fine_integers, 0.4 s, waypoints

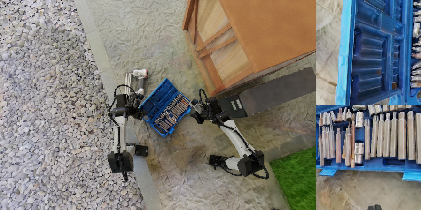R 275 -39 132, -4 62 -79, 74 -51 -44, 0. L 273 290 128, 27 -46 -85, -49 -82 30, 93. Camera 164 163 1192, 14 2 -99, 13 -99 0
27477,-3931,13171,-22808,-10305,-3076,0,27337,28998,12824,26110,-6098,5297,9338

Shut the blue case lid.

27519,-3981,13246,-22792,-10269,-3068,0,28056,27469,8159,25890,-6608,5352,9354
